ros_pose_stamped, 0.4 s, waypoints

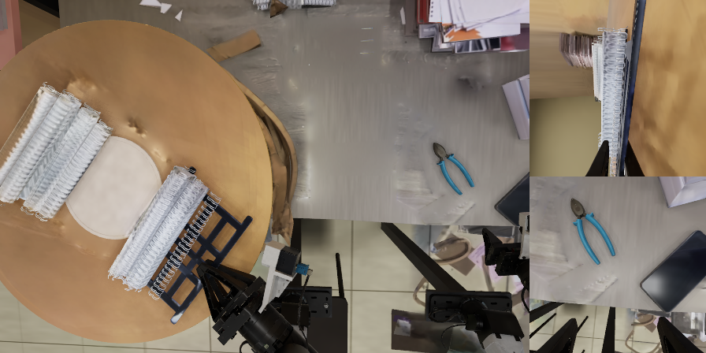R 238 -238 131, 49 4 -87, 10 -100 1, 75. L 260 347 442, 64 74 -19, -8 -18 -98, 14. Camera 451 210 917, -11 10 -99, -1 -99 -10
right_pose: {position: {x: 0.2380, y: -0.2384, z: 0.1313}, orientation: {x: -0.967, y: -0.048, z: -0.252, w: 0.008}}
right_gripper: {position: 0.0754}
left_pose: {position: {x: 0.2599, y: 0.3466, z: 0.4419}, orientation: {x: -0.731, y: 0.248, z: -0.238, w: 0.589}}
left_gripper: {position: 0.0139}

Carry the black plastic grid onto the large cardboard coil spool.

right_pose: {position: {x: 0.2380, y: -0.2382, z: 0.1313}, orientation: {x: -0.966, y: -0.048, z: -0.252, w: 0.008}}
right_gripper: {position: 0.0759}
left_pose: {position: {x: 0.2508, y: 0.3390, z: 0.4173}, orientation: {x: -0.768, y: 0.286, z: -0.192, w: 0.541}}
left_gripper: {position: 0.0142}
